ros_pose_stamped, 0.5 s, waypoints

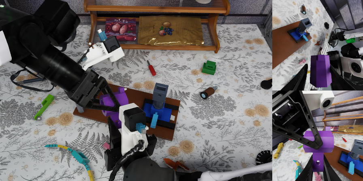R 198 39 161, 91 40 -11, 38 -91 -17, 22. L 225 52 198, -18 -71 -68, -68 -41 60, 53. Camera -30 4 590, 59 -2 -81, -2 -100 1
right_pose: {position: {x: 0.1983, y: 0.0389, z: 0.1606}, orientation: {x: -0.741, y: -0.092, z: -0.637, w: 0.192}}
right_gripper: {position: 0.0220}
left_pose: {position: {x: 0.2249, y: 0.0518, z: 0.1982}, orientation: {x: 0.836, y: -0.376, z: 0.071, w: 0.393}}
left_gripper: {position: 0.0527}

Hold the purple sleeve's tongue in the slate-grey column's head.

right_pose: {position: {x: 0.1979, y: 0.0384, z: 0.1611}, orientation: {x: -0.742, y: -0.090, z: -0.636, w: 0.193}}
right_gripper: {position: 0.0000}
left_pose: {position: {x: 0.2216, y: 0.0462, z: 0.1976}, orientation: {x: 0.837, y: -0.377, z: 0.090, w: 0.387}}
